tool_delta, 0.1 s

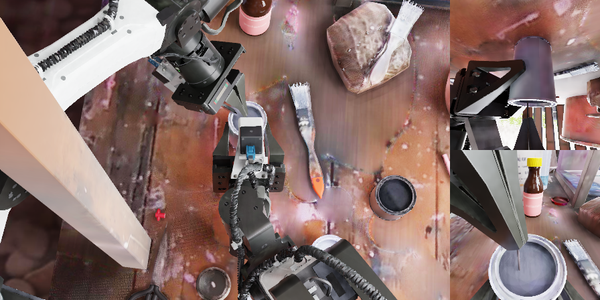R 33 934 308, -1 22 98, 100 0 1, 54. L 20 874 316, 51 79 -34, 51 5 86, 0. Camera 980, 0 96 28, 100 0 0

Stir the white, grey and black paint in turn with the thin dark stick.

R499500500500500499539 L497492493503502497499
